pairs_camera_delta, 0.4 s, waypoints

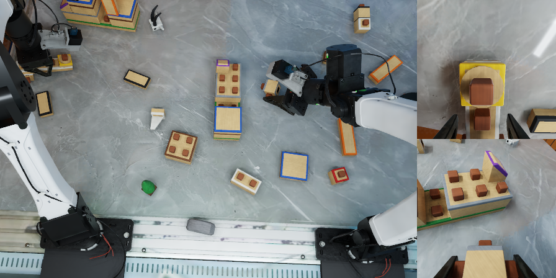R 155 -122 818, -72 -18 67, 35 -93 12, 54. L -416 -192 859, -7 34 94, 30 90 -30, 52. Camera 792, 1 -32 -95

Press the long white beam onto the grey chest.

R: position x=+0 y=+0 z=+0 grip=-41 | L: position x=+0 y=+0 z=+1 rotation rx=-0.1 ry=+0.0 rz=+0.0 grip=-52
